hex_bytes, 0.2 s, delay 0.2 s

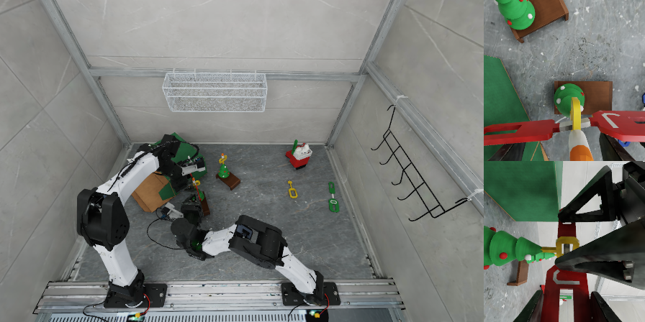R -164 731 435, 7 1 100, -1 -100 1, 43. L -200 732 498, 38 91 14, 35 0 -94, 71. Camera 876, 2 76 65, 100 -2 0

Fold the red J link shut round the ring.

800800800800800800FFF7FD7FA7FE80080080040E
